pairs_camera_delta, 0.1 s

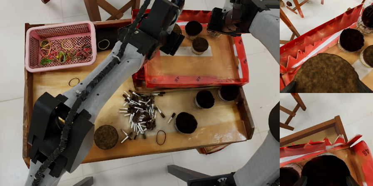R 263 -229 665, 5 -22 97, 98 22 0, 49. L 89 -193 640, 39 -35 85, 82 55 -15, 81. Camera 655, 6 -28 -96

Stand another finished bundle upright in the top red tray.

R: position x=+2 y=+7 z=+13 rotation rx=-1.3 ry=+0.6 rz=+0.4 grip=-42 | L: position x=-1 y=+1 z=+16 rotation rx=+0.7 ry=-2.2 rz=-0.6 grip=-40
